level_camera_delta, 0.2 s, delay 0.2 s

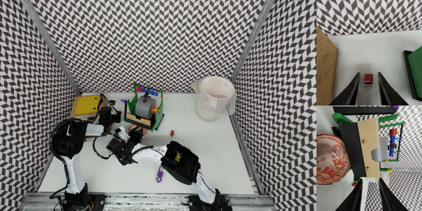R -104 739 437, 31 19 93, 16 -98 15, 35. L -288 843 629, 12 49 86, 99 0 -14, 40. Camera 887, -1 78 63, 100 1 0

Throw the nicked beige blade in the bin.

R499500500500500500501 L490452460496505504508
